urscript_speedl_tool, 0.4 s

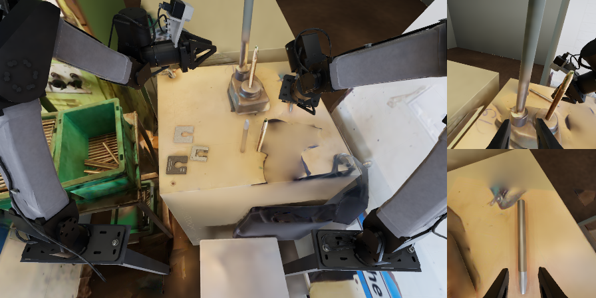R 218 483 488, 16 77 61, 96 2 -27, 34. L -35 360 536, 92 8 37, 38 -12 -92, 30. Camera 535, 1 85 53, 100 -1 0

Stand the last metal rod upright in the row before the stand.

speedl(in_tool([-0.014, 0.002, 0.015, 0.00, 0.00, -0.01]), a=5) # right
rq_move(159) # right
speedl(in_tool([0.050, -0.097, -0.051, 0.40, -0.23, -0.20]), a=5) # left
rq_move(171) # left
